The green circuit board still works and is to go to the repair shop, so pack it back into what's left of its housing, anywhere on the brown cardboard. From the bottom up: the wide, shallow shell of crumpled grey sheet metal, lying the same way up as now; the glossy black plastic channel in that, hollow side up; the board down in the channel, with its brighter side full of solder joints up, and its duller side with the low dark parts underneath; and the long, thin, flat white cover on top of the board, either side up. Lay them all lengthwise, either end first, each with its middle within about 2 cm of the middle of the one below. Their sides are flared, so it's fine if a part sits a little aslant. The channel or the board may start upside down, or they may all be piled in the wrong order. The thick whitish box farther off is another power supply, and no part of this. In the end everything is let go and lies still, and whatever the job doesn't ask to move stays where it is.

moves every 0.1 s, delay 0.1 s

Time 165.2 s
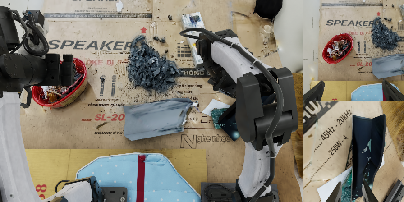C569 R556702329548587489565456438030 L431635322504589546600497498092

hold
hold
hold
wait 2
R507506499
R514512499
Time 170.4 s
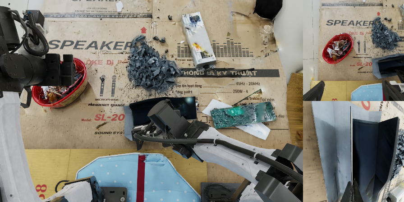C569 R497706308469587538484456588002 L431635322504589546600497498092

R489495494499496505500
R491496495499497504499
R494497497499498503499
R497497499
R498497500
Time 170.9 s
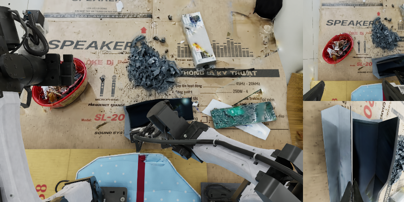C569 R495706306465587535482457588002 L431635322504589546600497498092

R499497501
R500497501
R500497501
hold
hold
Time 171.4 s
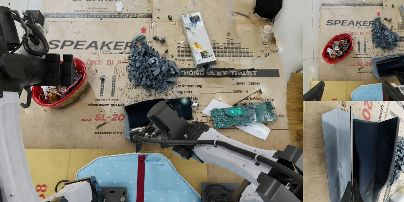C569 R494705306464586535482456588002 L431635322504589546600497498092

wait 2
R496509500502499498500
R492518500504498496499
R496526499503498495499
R506531497500500493499
R509522498499501494500
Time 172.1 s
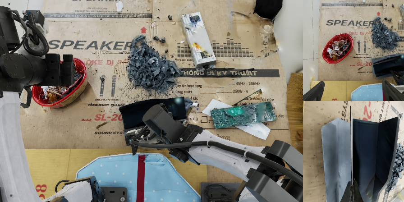C569 R490708306461584538480452586002 L431635322504589546600497498092

R507514499500501495500
R505510500500501496500
R505510500500501496500
R505510500499501496499
R505509500499501496500
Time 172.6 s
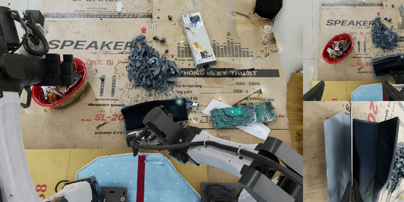C569 R491710306463585538480453586002 L431635322504589546600497498092

R504507499500501497514
R503504500500500498513
R502503500500500499508
R501501500
hold
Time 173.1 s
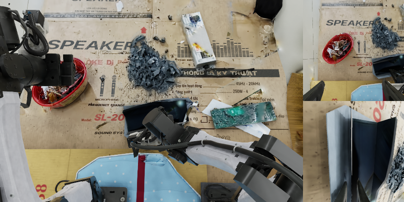C569 R492712306465586538478453586014 L431635322504589546600497498092

hold
R499488499502500502500
R498477498503499505500
R506463490501500503500
R514454483499500499500
R531458494495502498514
R542461512493504499514
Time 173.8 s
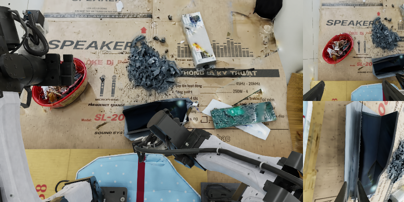C569 R499706300471589534475458587017 L431635322504589546600497498092

R556470523490504498523
R560477522488501497517
R561481521487498498524
R561482522488496498516
R562485523487495497523
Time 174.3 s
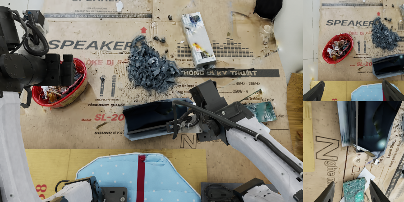C569 R530699306486597518485480597055 L431635322504589546600497498092

R564488523487494496516
R566492523488495495521
R567496523489495494514
R548510518493495496511
R529523513497494497505
